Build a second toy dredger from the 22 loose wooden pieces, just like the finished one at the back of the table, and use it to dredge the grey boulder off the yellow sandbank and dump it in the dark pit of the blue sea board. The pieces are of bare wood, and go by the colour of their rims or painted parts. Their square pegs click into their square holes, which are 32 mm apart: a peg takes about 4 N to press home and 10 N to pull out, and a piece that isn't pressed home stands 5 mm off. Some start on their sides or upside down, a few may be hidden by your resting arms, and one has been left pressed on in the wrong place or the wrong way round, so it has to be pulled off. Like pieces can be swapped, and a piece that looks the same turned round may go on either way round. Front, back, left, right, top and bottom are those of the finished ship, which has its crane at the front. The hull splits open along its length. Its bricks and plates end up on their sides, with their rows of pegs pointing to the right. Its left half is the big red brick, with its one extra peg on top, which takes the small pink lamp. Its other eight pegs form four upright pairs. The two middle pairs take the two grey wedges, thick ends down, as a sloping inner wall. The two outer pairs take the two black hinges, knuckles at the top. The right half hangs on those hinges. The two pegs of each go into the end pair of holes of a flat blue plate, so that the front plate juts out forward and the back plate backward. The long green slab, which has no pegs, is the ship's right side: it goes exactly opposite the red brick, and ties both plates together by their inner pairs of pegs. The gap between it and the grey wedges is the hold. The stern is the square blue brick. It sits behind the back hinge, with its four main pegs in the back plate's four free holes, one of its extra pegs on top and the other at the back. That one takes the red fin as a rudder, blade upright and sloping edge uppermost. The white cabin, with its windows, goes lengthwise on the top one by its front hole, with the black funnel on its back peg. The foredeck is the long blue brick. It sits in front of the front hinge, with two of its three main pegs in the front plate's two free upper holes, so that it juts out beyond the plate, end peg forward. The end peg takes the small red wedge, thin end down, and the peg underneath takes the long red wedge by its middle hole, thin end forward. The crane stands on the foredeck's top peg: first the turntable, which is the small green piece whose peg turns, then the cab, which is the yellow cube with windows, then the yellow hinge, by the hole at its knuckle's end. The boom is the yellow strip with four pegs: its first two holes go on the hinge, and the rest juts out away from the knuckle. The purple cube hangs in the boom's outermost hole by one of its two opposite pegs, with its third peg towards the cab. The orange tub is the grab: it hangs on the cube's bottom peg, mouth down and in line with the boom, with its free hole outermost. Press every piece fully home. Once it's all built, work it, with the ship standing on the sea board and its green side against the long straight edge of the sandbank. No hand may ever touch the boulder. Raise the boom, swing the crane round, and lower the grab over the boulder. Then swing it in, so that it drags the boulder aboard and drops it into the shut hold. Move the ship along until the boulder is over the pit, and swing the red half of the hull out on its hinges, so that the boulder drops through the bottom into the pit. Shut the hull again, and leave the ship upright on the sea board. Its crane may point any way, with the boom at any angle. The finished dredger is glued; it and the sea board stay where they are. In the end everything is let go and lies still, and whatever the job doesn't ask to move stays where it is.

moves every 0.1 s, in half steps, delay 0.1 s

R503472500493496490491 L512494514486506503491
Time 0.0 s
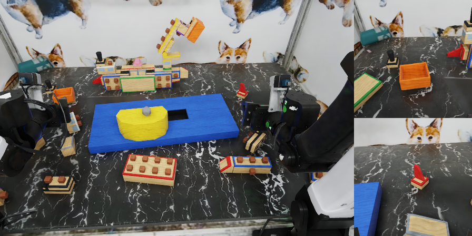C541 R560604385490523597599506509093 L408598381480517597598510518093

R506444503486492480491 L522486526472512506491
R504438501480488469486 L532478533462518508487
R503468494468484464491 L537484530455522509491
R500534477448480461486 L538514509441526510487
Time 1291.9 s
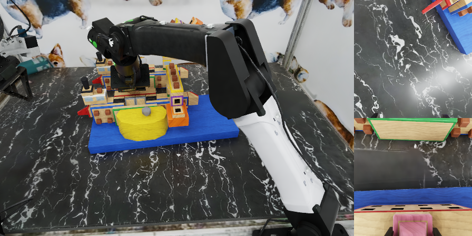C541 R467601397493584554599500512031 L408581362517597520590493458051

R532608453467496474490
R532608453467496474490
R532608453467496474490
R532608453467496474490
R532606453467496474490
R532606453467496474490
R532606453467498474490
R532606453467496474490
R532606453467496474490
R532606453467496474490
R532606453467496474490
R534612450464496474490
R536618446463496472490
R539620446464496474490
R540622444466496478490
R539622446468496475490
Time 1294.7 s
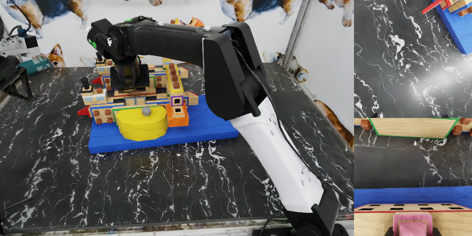C541 R467602397493584553599500514031 L408581362517597520590493458051

R537616444470498479490
R537614444464500474490
R536612446461500468490
R536612446460500467490
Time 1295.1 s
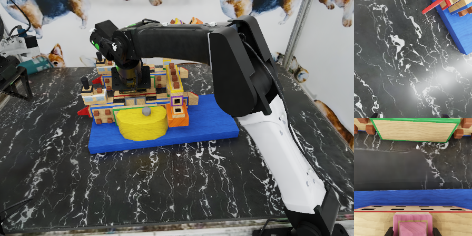C541 R467602397491583555599501514031 L408581362517597520590493458051

R537612447460500470490
R536612446461500471490
R536612446461500471490
R536612446461500471490
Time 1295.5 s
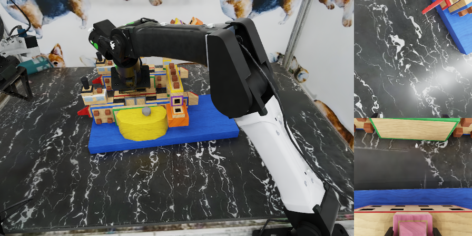C541 R467602398492584554599500514031 L408581362517597520590493458051

R536612446463500472490
R536612446463500472490
R536612446463500472490
R536612446463500472490
R536612446463500472490
R536612446463500472490
R537612447463500472490
R533600451467500474490
R529588458471500478490
R525578463474500481490
R522568468477500483490
R518556473481500485490
R514544477484500488490
R511534483489500492490
R508522489491500494490
R504512493496500496490
R503502497499500499490
R503502497499500499514
R503502497499500499506
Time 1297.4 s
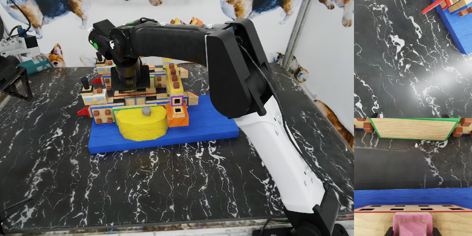C541 R467602397492584554599501514035 L408581362517597520590493458051

R503502497499500499505
R504500499
R506502500
R506500500
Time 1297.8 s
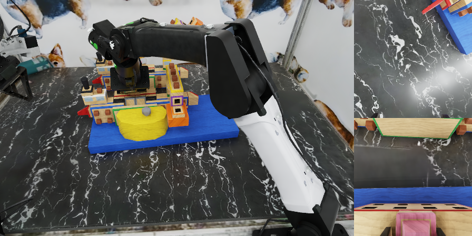C541 R466602397491584553599501514037 L408581362517597520590493458051

R506500500
R506500500
R506500500
R506500500
R506500500
R506500500
R506500500
R506500500
R506500500
R506500500
R506500500
R506500500
R504500499
R504500499
R503500500
R504500501
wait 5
R506486491
R507470481
R507456473
R508442466
R507414473
R503386486507502510500
